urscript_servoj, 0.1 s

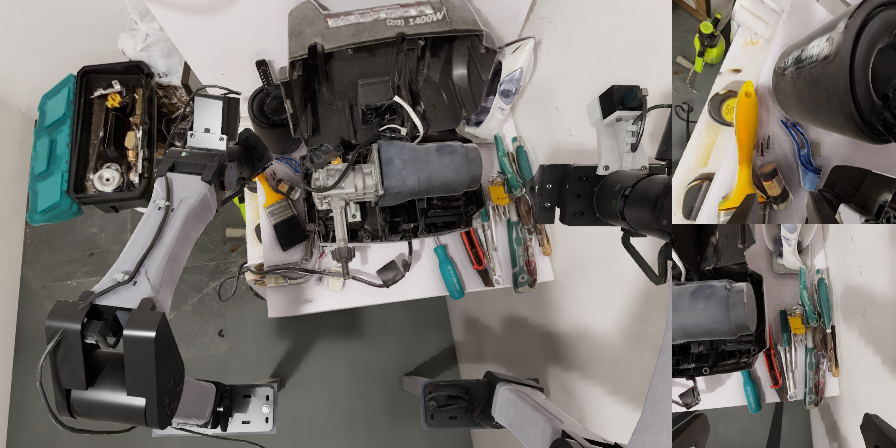R joints -14 77 100 -84 -7 -11, 280 -275 308, 48 1 -88, -1 -100 -2, 92. L joints -8 98 71 -32 6 -44, 420 159 109, 48 -16 -86, 46 -79 41, 30. Camera 79 28 817, 30 -1 -96, -2 -100 1
servoj([-0.2414, 1.3418, 1.7383, -1.4637, -0.1161, -0.1991]) # right
rq_move(0) # right
servoj([-0.1371, 1.7050, 1.2416, -0.5648, 0.1080, -0.7749]) # left
rq_move(172) # left

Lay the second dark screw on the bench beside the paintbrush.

servoj([-0.1371, 1.6657, 1.2170, -0.5743, 0.1081, -0.7712]) # left
